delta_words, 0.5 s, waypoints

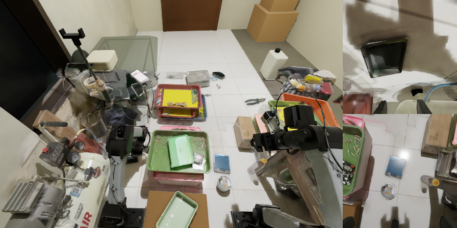R 368 553 309, -6 89 45, 99 1 10, 92. L -293 944 441, -43 89 -17, 28 -5 -96, 34. Camera 1041, -2 76 65, 100 3 0

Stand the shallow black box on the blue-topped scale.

R right 0 tipaway 0 L right 0 tipaway 0 close 6
